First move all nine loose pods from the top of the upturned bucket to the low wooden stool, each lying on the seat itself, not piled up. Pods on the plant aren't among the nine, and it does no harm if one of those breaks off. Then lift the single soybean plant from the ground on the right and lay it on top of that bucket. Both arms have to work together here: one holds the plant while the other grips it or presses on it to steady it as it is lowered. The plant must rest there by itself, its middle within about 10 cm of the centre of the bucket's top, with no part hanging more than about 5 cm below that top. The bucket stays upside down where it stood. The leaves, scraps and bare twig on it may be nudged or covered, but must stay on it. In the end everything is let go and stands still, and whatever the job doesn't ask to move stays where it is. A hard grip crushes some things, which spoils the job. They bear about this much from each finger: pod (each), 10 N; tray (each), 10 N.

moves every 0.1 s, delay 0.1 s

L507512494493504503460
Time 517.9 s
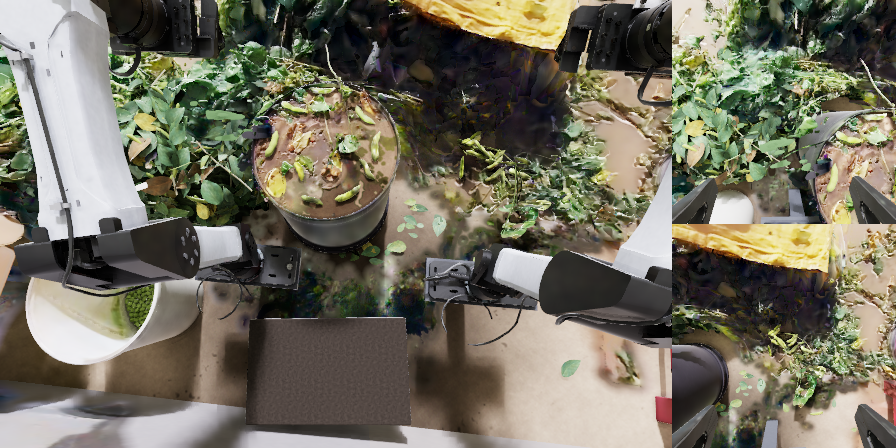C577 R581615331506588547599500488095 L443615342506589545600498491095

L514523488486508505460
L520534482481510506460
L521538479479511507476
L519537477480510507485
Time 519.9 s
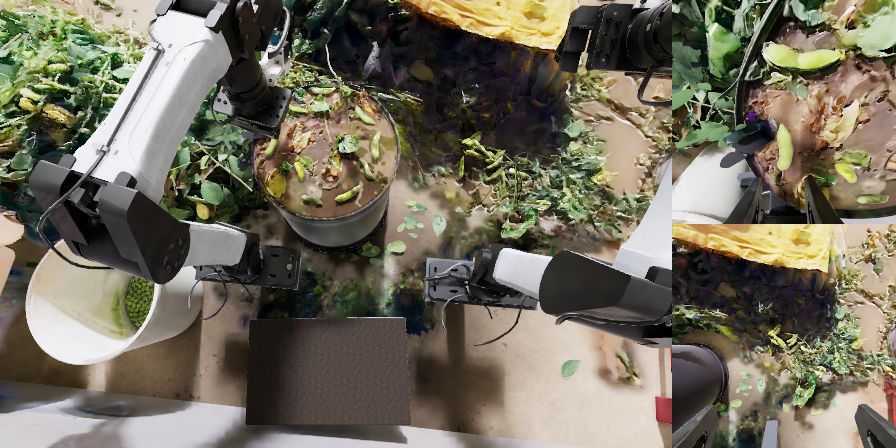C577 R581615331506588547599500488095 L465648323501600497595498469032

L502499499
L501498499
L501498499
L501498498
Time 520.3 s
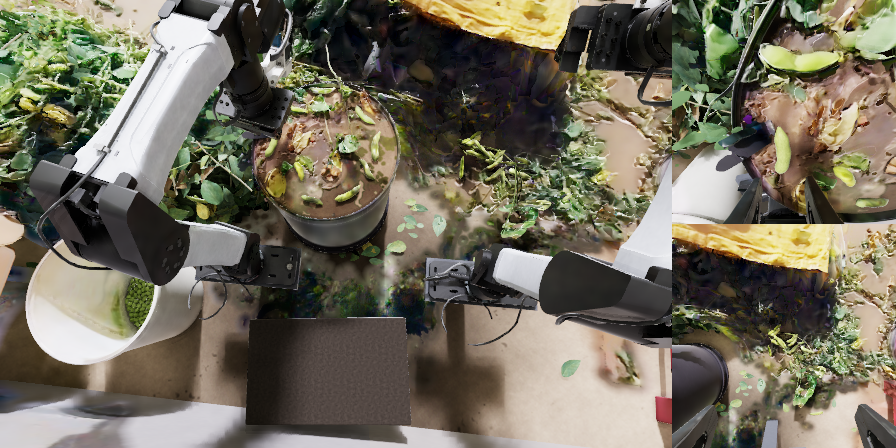C577 R581615331506588547599500488095 L465648323501600497595498469032

L500498498
hold
hold
hold
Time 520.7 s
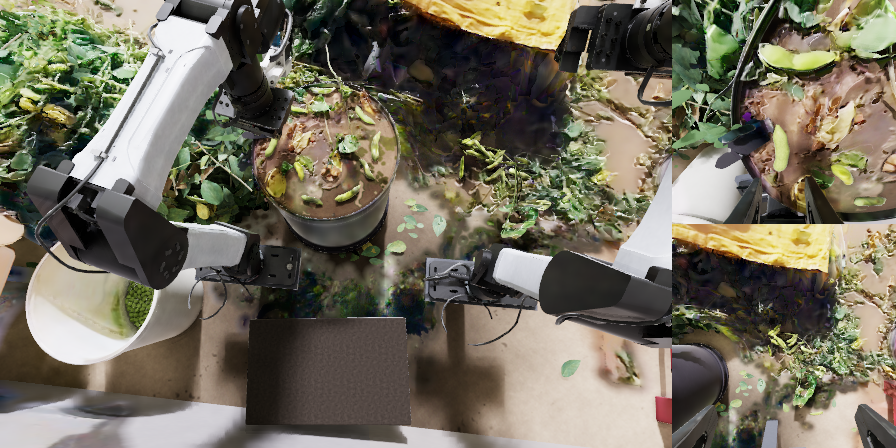C577 R581615331506588547599500488095 L465648322501600499595498470032

hold
L500503500
L499506500
L499507500
L500507501501499500500
L500507502
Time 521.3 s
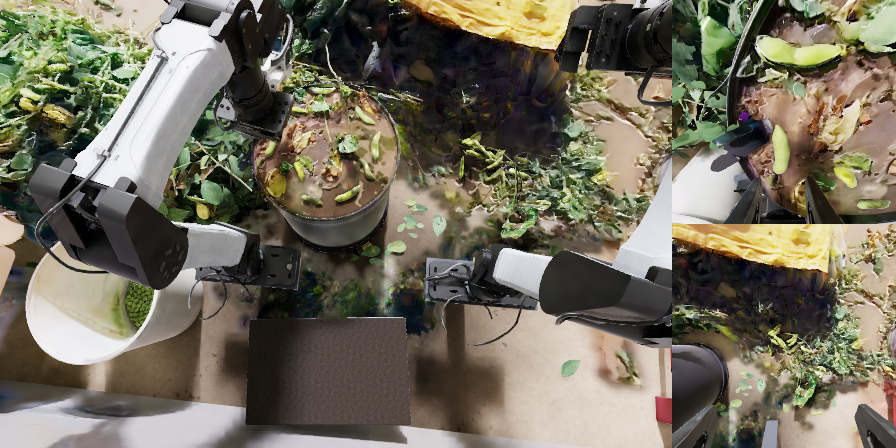C577 R581615331506588547599500488095 L465650322501600497595498470032

L500505503
L500506503
L501507504
L500506503
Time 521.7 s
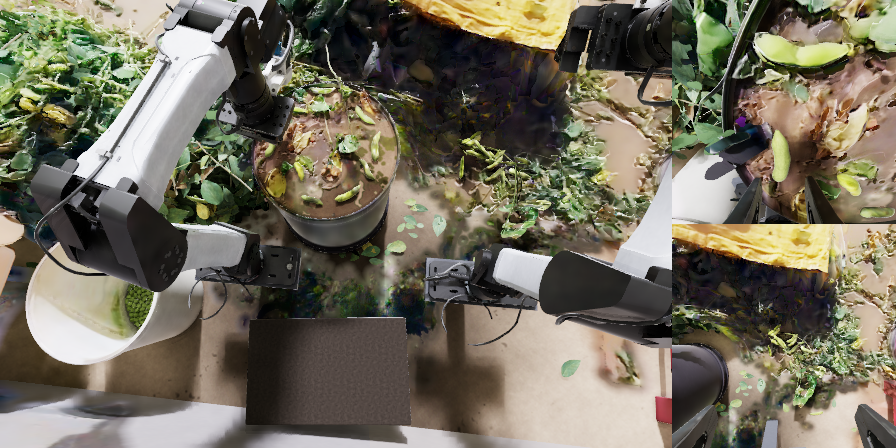C577 R581615331506588547599500488095 L465652321501600497595498470032

L500506504
L500506504
L500506504
L500507503
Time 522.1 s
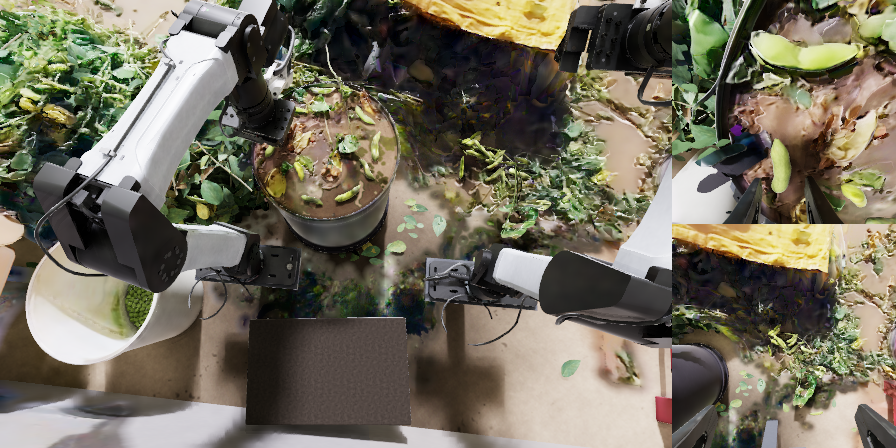C577 R581615331506588547599500488095 L465655321501600497596498470032

L500507504
L500506503
L500504504
L500503504
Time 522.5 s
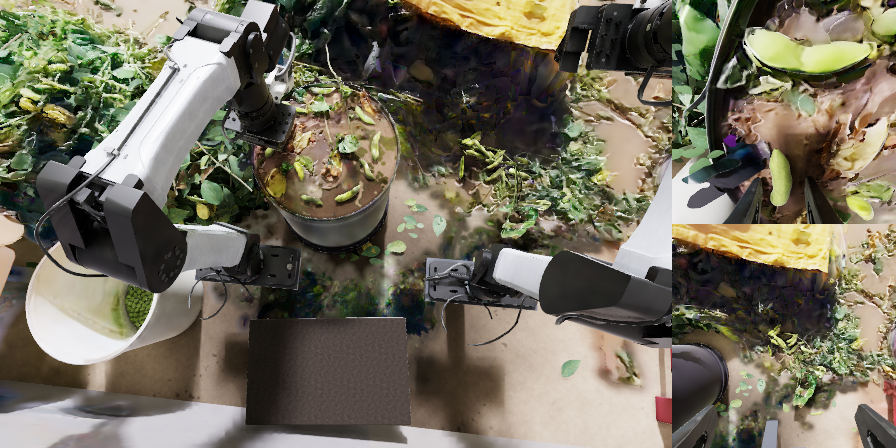C577 R581615331506588547599500488095 L465657321501600497596498470032

L500503503
L500504503
L500504503
L500505503
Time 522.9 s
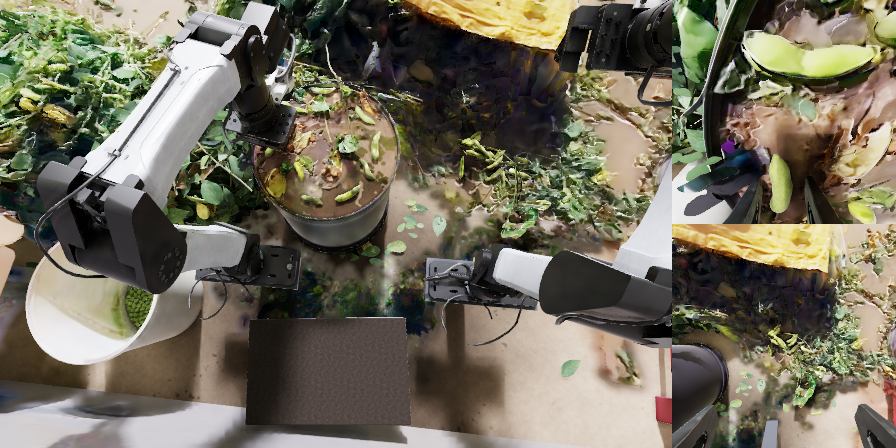C577 R581615331506588547599500488095 L465657321501600498596498470032

L500506503
L500500500
hold
hold
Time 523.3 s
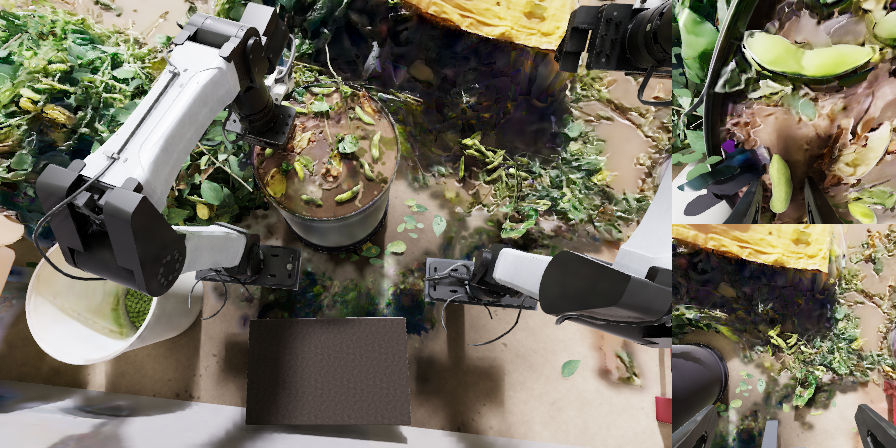C577 R581615331506588547599500488095 L465658321501600499596498471032

hold
R494508500494498500460 L500500502500500500478
R487515500488496500460 L500500503499500501478
R480523500482493500460 L500499503500500501489
R478526498480492500473 L500499503
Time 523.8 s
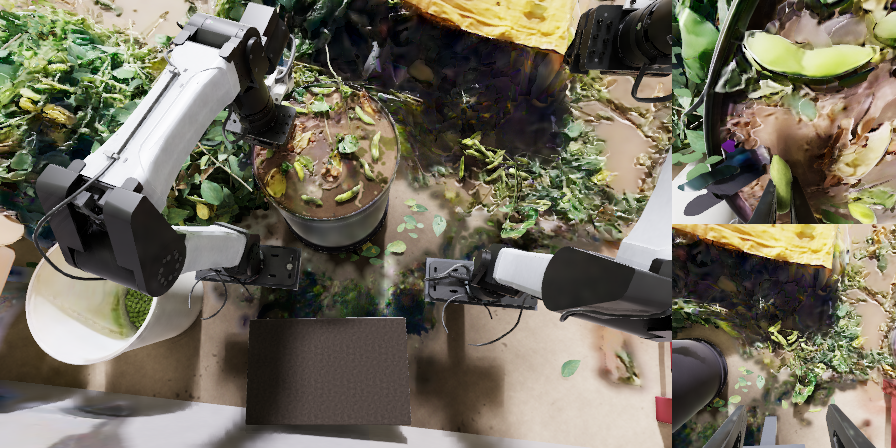C577 R577619332504592540600499493047 L465658321501600499596499471011

R478525495481493500482 L500495503
R477523493483493499495 L500492503
R476522493485493499500 L500482503
R475524493485492499500 L500473503
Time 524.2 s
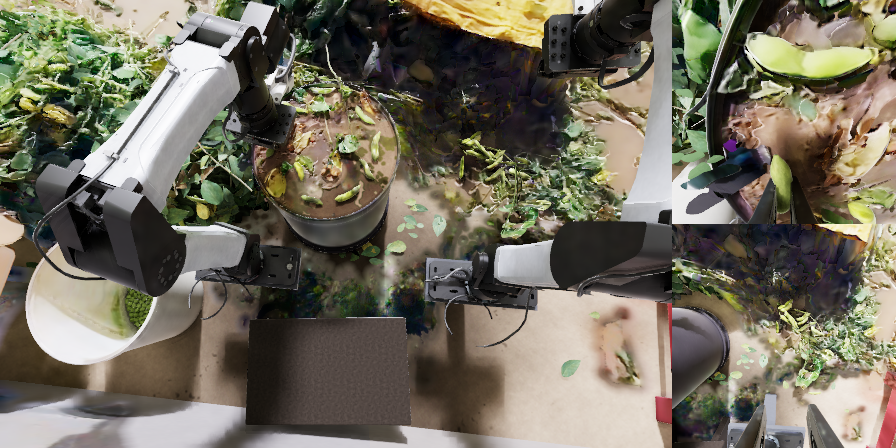C577 R570626333501597525600498503029 L465656322501600499596499471011

R476525492485492500500 L503472491499501500500
R475525492486492500500 L505477478498502500500
R475522493488491499500 L507486463497504500500
R474519493489491499500 L508487456499504499500
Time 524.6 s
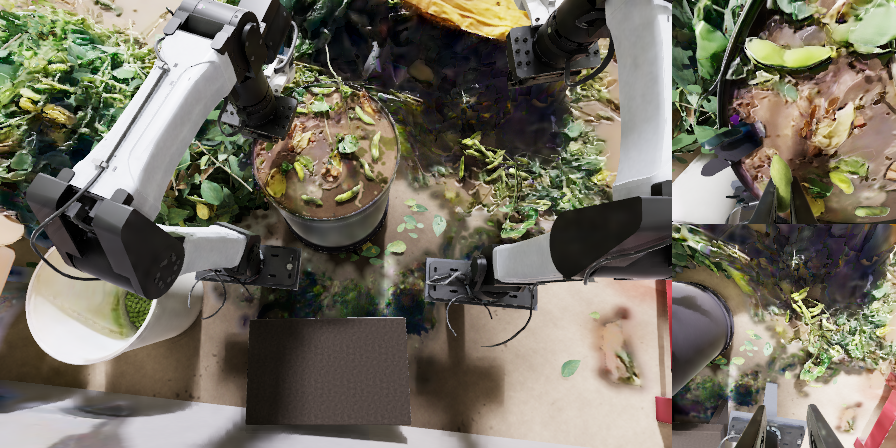C577 R561633333500599514599498514029 L467649319502600501595499467011

R474516494490491499500 L508493453499504499500
R475515494490491499500 L508498452498503499500
R475513494491491499500 L508501453497503499500
R475512493492491499500 L508502454498503499500
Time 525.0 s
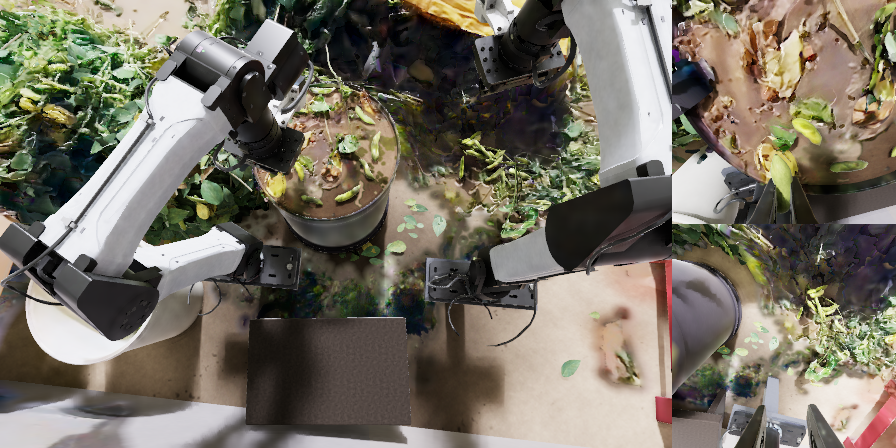C577 R553637333499600508597499526029 L471647304503600503591498459011

R475509494493491499500 L508503455498502498500
R474508495494490499500 L508503455498502498500
R474507496494490499500 L507505456498501499500
R474504497496490500500 L506506456498500500500
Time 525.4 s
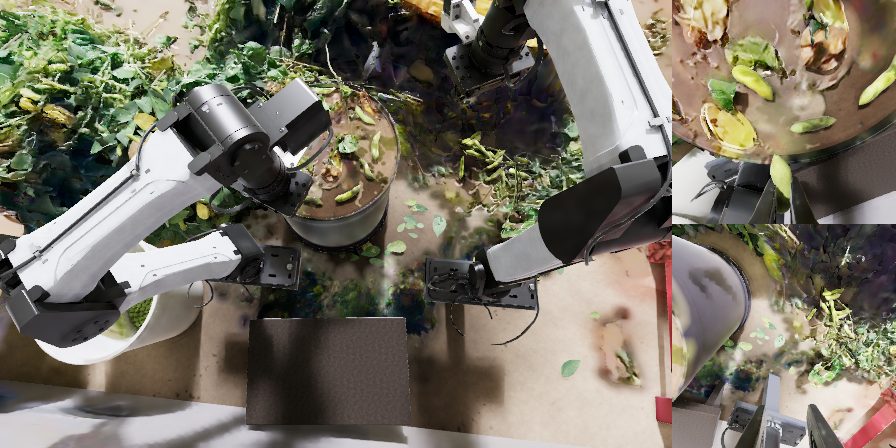C577 R544640332499600504593500537029 L475648289506600503586496449011

R473501499497490500500 L504509458498498501500
R473499499498490500500 L502511460499497502500
R472499500498490500500 L501516464500496503500
R473500499498490500500 L503520467500495503500
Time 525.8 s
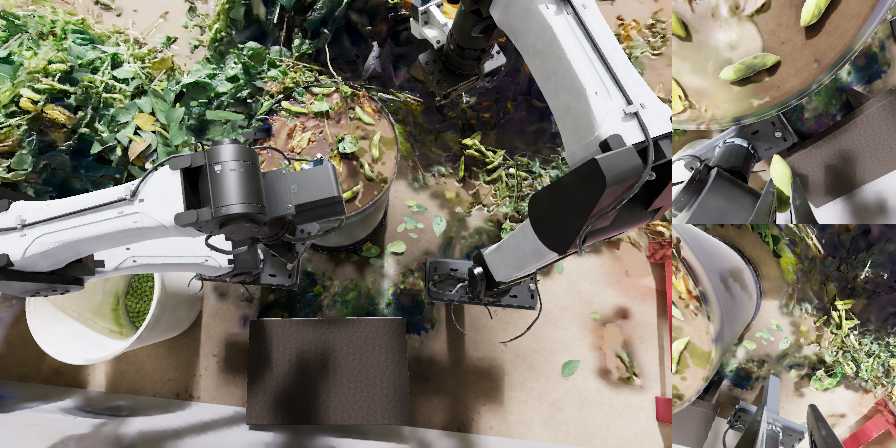C577 R535641333499600503589500546029 L476651274506600501580496441011

R474500499498490500500 L506524470501494502500
R474499499498490500500 L509527471500494501500
R473499499499489500500 L511529472500494500500
R473499499499489500500 L512530472500495499500
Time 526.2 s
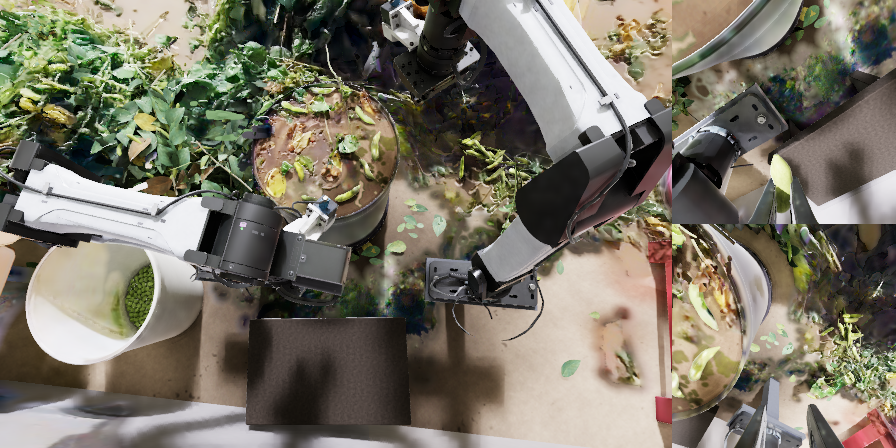C577 R527641334498600504583500555029 L476660263501600501579499439011

R473501499498490500500 L513530470499496499500
R473501500498490500500 L514530469499497499500
R473503500498491499500 L515531469499497498500
R473505499498491499500 L514532468498498498500
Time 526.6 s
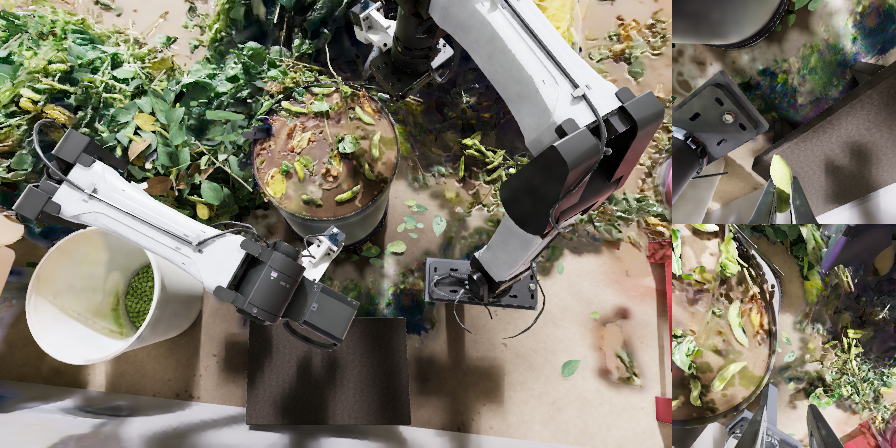C577 R518641335497600504578499563029 L478670254499600502578502437011

R476506498497493499500 L513533467497498498500
R480507499496494498500 L513530467497499497500
R483507499496496498500 L512528468497499498500
R489505498497497498500 L510518477497498498500
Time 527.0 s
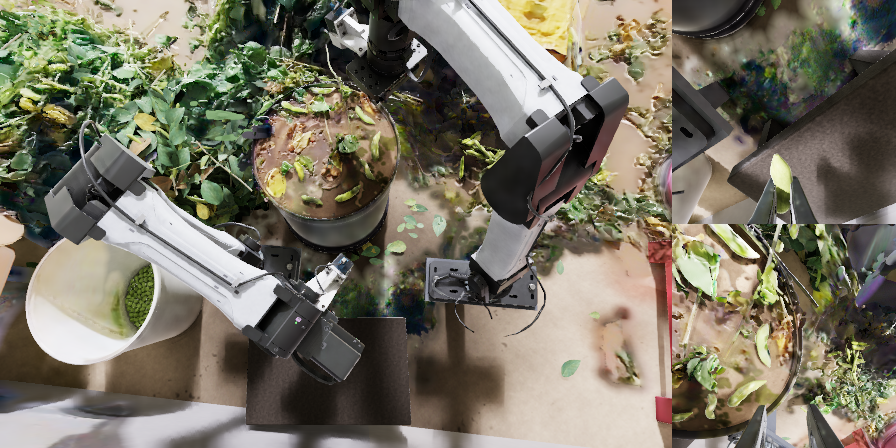C577 R511644336498600503574500568029 L480680245499600503577503436011

R492507495496498498500 L509515481497498498500
R493507495497499498500 L506514484497498499500
R493509496497499498500 L503516485
R492509496497500498500 L502515487
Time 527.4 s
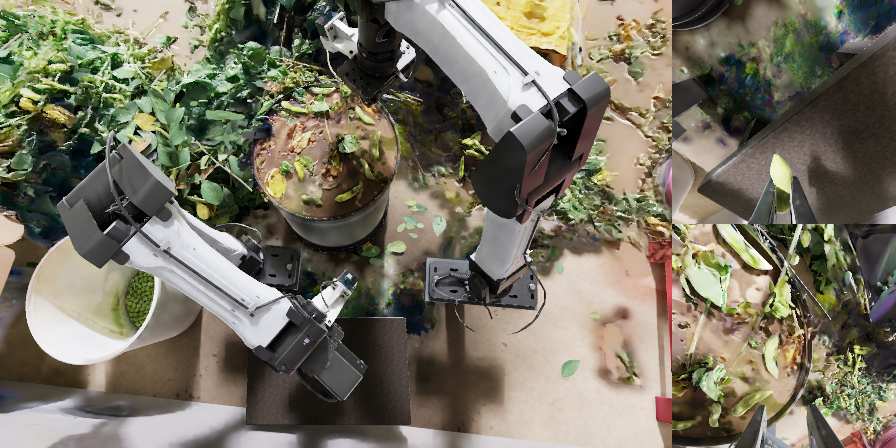C577 R509645336499600502572500569029 L483685240501600501577500436011

R494509496496500498500 L502512488
R495509496496500498500 L501510490
R495508496497500498500 L500509491499500501500
R495507496497500499500 L500509493
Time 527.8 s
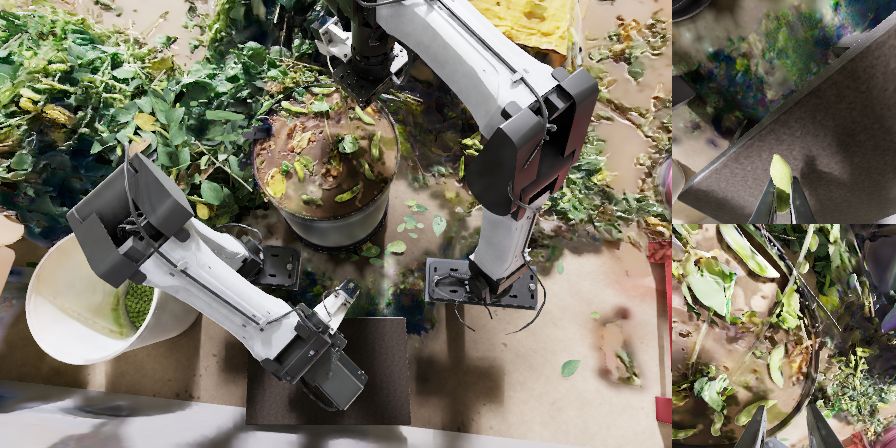C577 R507647336499600501572500569029 L484688237502600500577499437011

R495507495497500499500 L499510493
R496508495497501498500 L499509495
R498508495496500498500 L498507496
R499507494496500498500 L498505498
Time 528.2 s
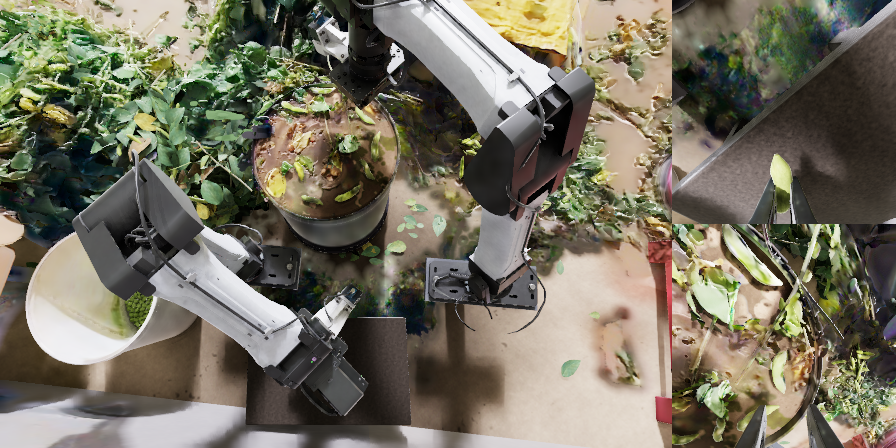C577 R506648337498600502572500569029 L484690235503600500577498437011

R500506494496500498500 L497503500
R500505494496500498500 L496503501501501503500
R501505494496500498500 L496503501501501503500
R501505494496500498500 L496503501501501503500
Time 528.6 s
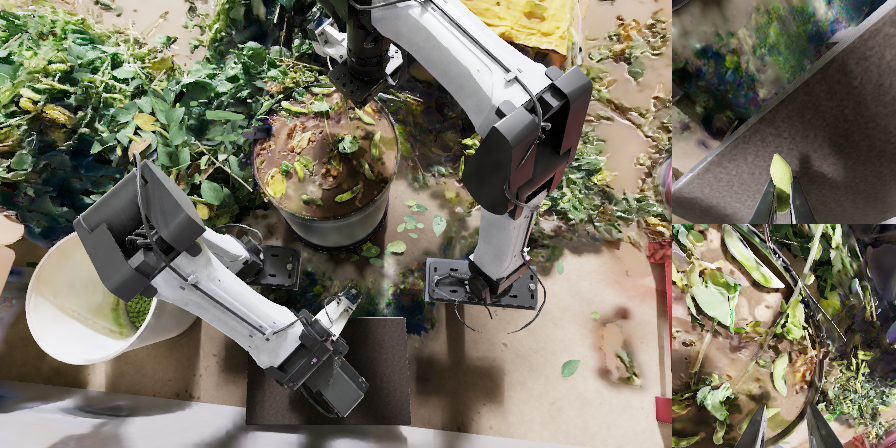C577 R506649337499600501572500569029 L484690235503600500577498437011

R501503494497500498500 L497502501
R501501495 L498501501
R501500496
R501500498
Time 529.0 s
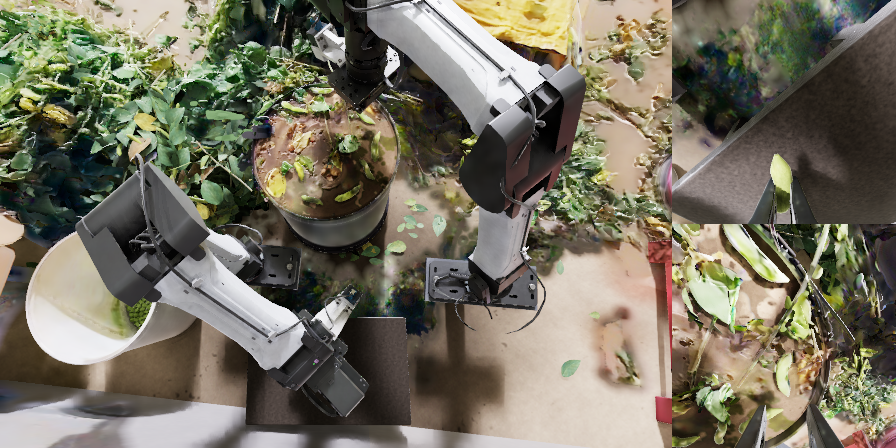C577 R506649335501600499572500569029 L484691235501600500577499437011

hold
hold
hold
hold
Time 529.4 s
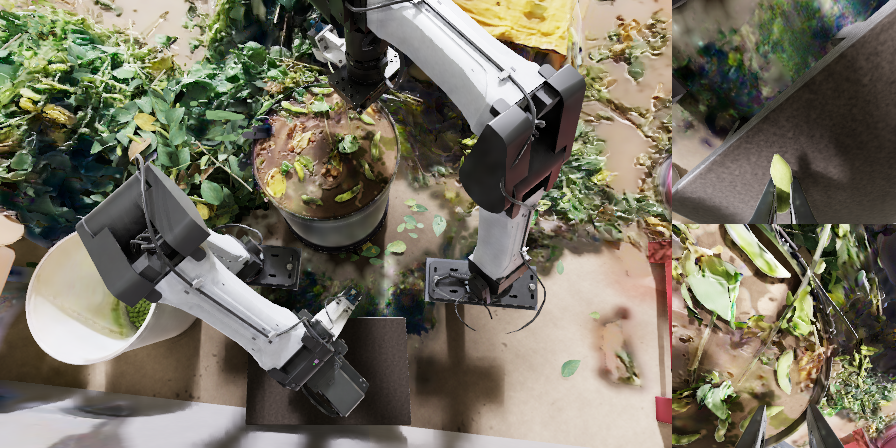C577 R506649335501600499572500569029 L483691235500600500577500436011

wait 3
R498502501
R497505501
R496507502500501500500
R496509502
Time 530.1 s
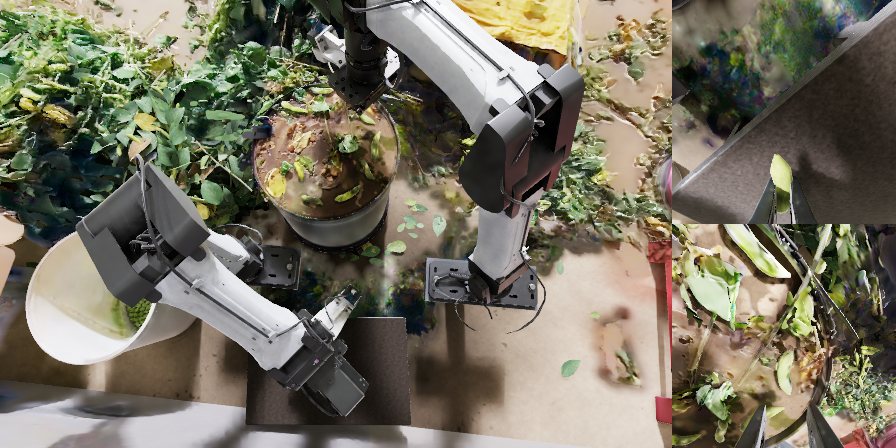C577 R506650335501600498572500569029 L483691235500600500577500436011

R495511502
R495511502501501501500
R495511503
R495510504
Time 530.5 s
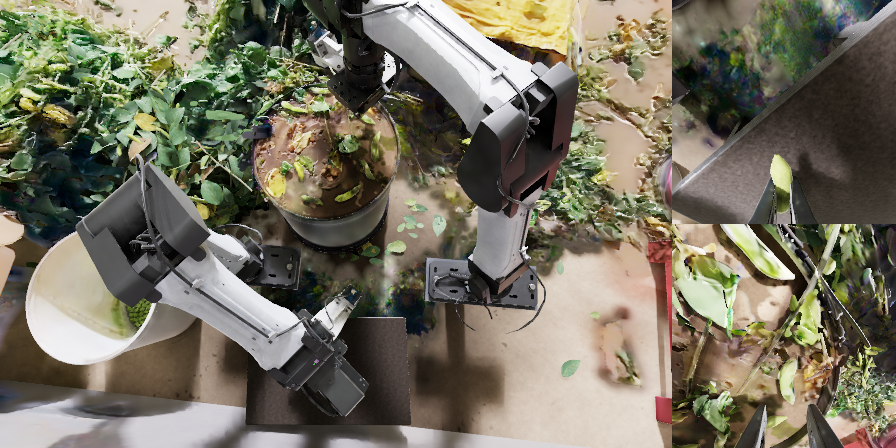C577 R505653335502600497573501568029 L483691235500600500577500436011

R496509504
R496508504
R497509503
R497508503
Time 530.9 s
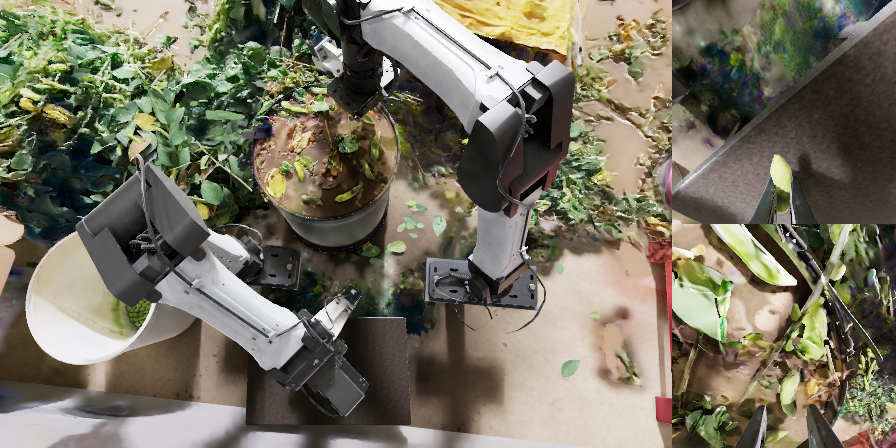C577 R505656335502600497573501568029 L483691235500600500577500436011

R497507502
R497504503
R497503503
R497503503
